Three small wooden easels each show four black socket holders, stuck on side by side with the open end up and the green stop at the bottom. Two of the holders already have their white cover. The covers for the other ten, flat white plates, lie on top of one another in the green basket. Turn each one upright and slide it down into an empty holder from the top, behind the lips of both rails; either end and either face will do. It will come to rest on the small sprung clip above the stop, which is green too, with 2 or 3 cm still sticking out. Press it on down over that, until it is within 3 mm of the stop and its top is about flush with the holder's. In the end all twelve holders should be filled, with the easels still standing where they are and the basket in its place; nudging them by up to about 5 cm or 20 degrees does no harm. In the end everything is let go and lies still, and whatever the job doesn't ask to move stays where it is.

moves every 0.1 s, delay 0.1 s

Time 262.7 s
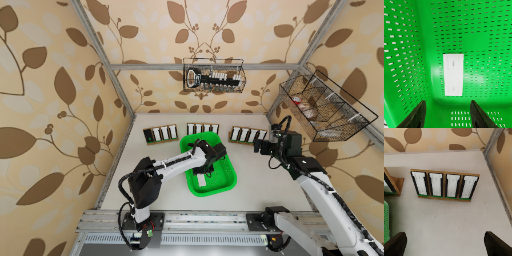C550 R592643344507562578600500491094 L509676318492599513598506516054

L506497502500499496500
L506495502501499496500
L505492502501499496500
L505491502501499496500
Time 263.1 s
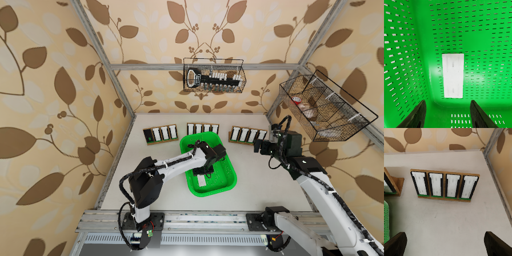C550 R592643344507562578600500491094 L510678318492599512599506516054

L504491502501499496500
L505491502501499496500
L504491502501499496500
L504492502501499496500
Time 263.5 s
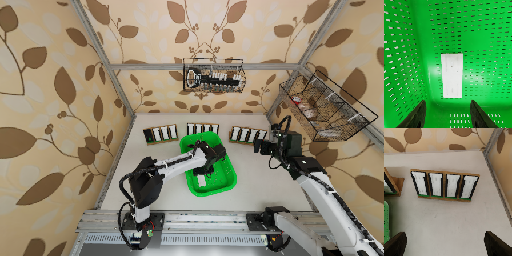C550 R592643344507562578600500491094 L510678318493599512599505516054

L503492502501499497500
L503492502501499497500
L502492502
L502492502
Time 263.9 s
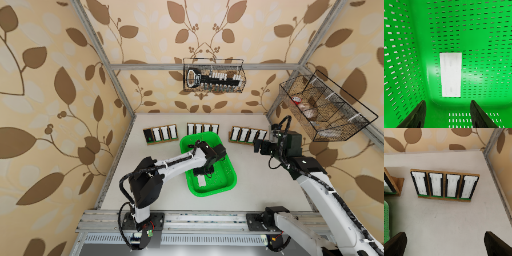C550 R592643344507562578600500491094 L511677318494599511598504517054

L502493501
L501496501
hold
hold
